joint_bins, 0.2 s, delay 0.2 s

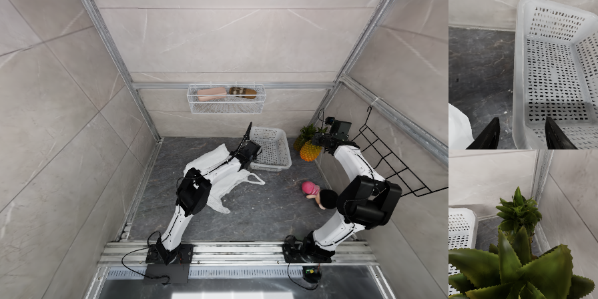R joints -18 104 88 -19 0 -5, 509 -469 241, 78 -25 -58, -27 -96 6, 29. L joints -44 129 108 -22 -20 -34, 472 -84 144, 72 -25 -65, -14 -97 21, 47. Camera -50 64 802, 65 0 -76, 0 -100 0

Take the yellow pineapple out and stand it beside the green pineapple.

127 134 115 145 128 129 0 128 128 128 128 128 128 126
